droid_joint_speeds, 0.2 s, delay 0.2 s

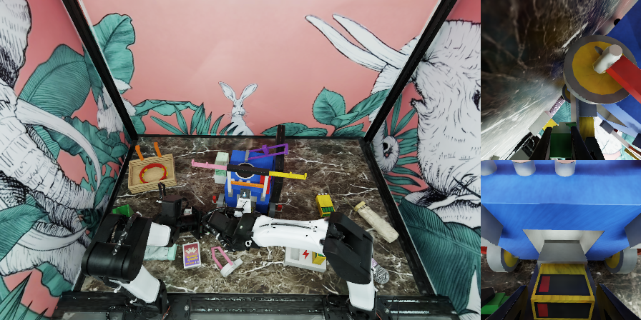R joints 69 114 81 -40 49 67, 277 38 105, 77 -10 -63, -13 -99 0, 68. L joints -10 91 21 28 51 -89, 281 139 53, 37 -83 -43, 66 -9 74, 18. Camera -122 55 888, 63 0 -77, 0 -100 1

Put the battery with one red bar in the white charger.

[0.00, 0.00, 0.00, 0.00, 0.00, 0.00, 0.56, 0.00, 0.00, 0.00, 0.00, 0.00, 0.00, 0.95]
